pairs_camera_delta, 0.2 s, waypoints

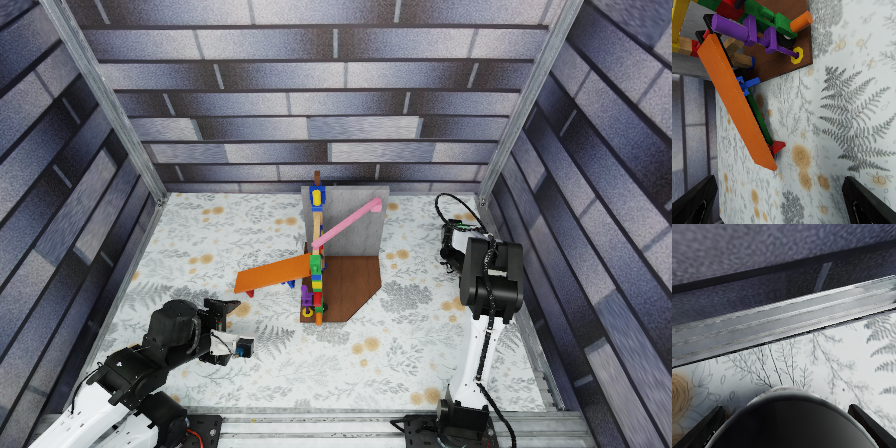R 429 182 962, 68 60 42, -26 74 -62, 90. L -232 226 769, 44 -8 89, -7 99 12, 90. Camera 875, 0 -64 -77

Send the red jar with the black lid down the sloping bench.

R: position x=+0 y=+0 z=+0 rotation rx=+0.1 ry=-0.1 rz=+0.1 grip=+1 | L: position x=-3 y=-8 z=+1 rotation rx=+3.0 ry=-1.3 rz=-0.2 grip=+1
